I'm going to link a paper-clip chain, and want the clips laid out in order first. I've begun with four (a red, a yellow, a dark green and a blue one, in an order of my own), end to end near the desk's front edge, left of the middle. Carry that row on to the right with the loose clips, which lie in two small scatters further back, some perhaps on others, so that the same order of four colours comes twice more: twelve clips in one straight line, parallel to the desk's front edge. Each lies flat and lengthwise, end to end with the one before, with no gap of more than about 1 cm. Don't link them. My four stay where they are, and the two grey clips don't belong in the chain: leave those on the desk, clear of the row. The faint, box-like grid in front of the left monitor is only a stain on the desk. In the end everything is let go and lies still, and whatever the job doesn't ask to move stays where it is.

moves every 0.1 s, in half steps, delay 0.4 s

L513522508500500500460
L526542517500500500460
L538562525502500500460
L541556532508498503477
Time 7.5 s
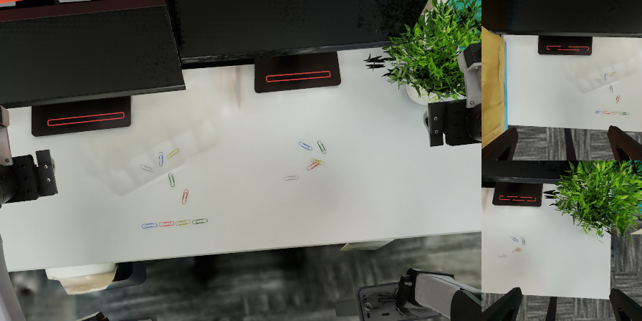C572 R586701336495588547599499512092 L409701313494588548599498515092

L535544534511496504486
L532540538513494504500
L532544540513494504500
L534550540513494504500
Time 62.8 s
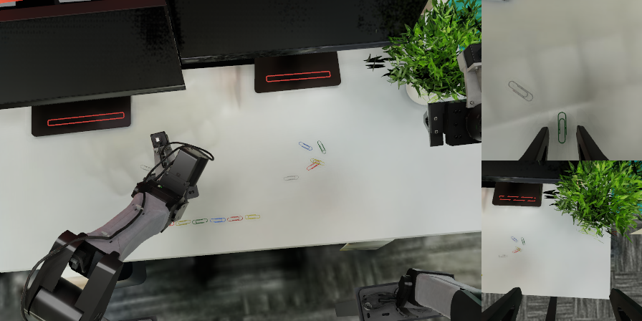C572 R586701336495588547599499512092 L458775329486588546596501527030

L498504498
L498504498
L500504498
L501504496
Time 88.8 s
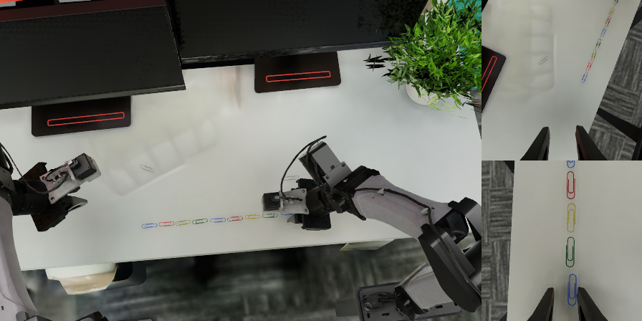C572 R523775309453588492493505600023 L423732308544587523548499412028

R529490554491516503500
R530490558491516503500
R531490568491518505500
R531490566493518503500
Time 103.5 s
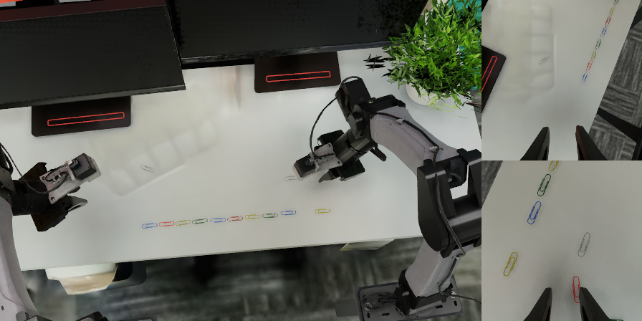C572 R538771329459589478455501589030 L423732308544587523548499412028

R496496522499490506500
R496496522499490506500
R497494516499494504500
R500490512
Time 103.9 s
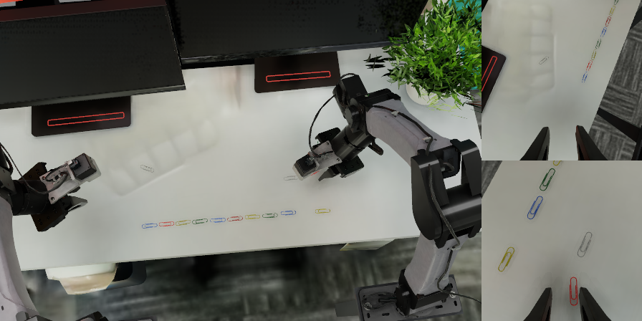C572 R538773331460588474449502586030 L423732308544587523548499412028

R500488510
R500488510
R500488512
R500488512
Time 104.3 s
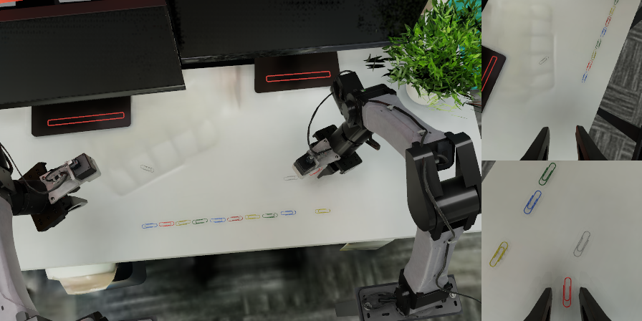C572 R538774332461588472444501583030 L423732308544587523548499412028

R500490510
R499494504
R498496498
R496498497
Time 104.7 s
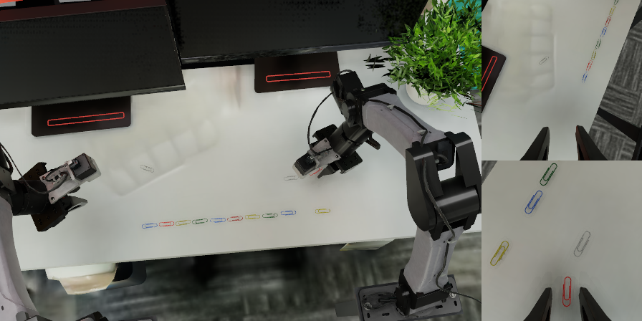C572 R538774333461588472444501583030 L423732308544587523548499412028

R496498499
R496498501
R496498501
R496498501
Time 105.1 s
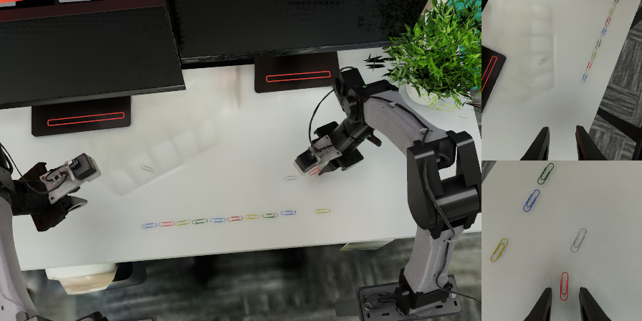C572 R538773334461588472444501583030 L423732308544587523548499412028

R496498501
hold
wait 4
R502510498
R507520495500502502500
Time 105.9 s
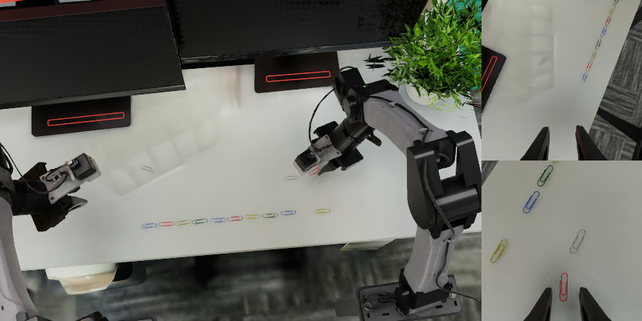C572 R538773334460587472444501583030 L423732308544587523548499413028

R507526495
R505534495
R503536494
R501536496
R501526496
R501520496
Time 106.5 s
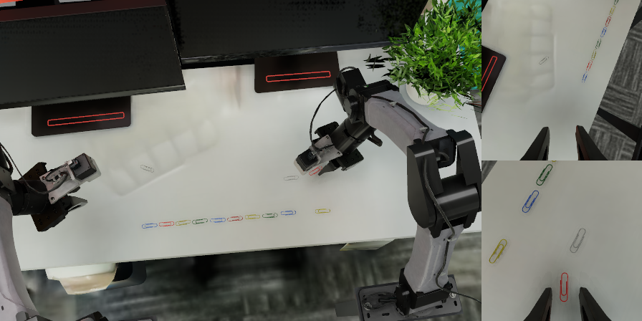C572 R538774334459587472445502584030 L423732308544587523548499413028

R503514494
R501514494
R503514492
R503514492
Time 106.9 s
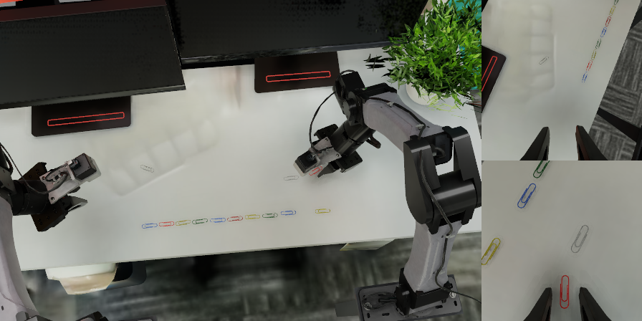C572 R538777334459587471445502584030 L423732308544587523548499413028

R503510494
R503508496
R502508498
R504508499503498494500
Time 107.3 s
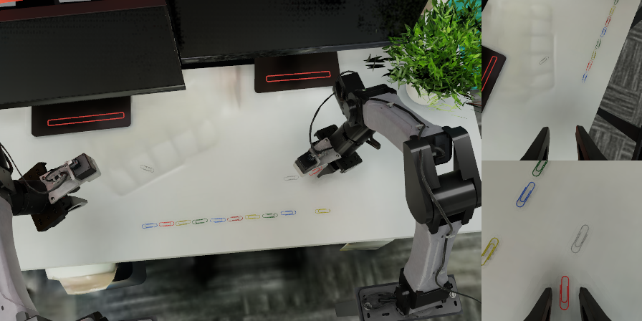C572 R538778334459587472446501584030 L423732308544587523548499413028

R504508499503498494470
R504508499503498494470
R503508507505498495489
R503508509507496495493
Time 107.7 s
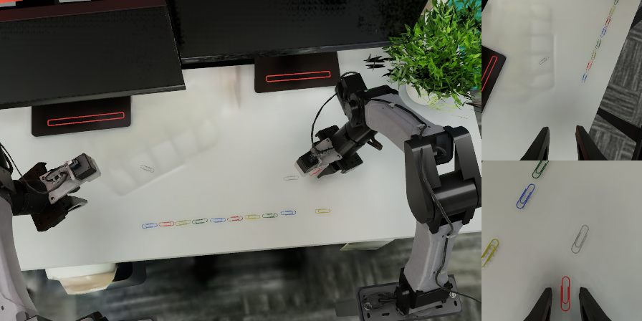C572 R538778333457586472447501584030 L423732308544587523548499413028

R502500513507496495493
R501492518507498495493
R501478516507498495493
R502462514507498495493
